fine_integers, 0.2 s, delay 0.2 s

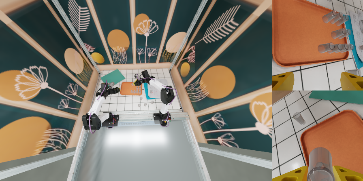R 369 4 187, 14 82 -55, 87 -37 -33, 25. L 288 203 175, 54 -56 -62, -16 -80 58, 51. Camera -167 -11 946, 49 0 -87, -3 -100 -2
36860,392,18656,-19825,-10817,-7553,2503,28782,20314,17478,23682,373,7799,5067

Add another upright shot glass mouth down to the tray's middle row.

38369,672,14659,-21763,-14775,-6274,1100,30050,25216,13911,27229,-774,8950,5190
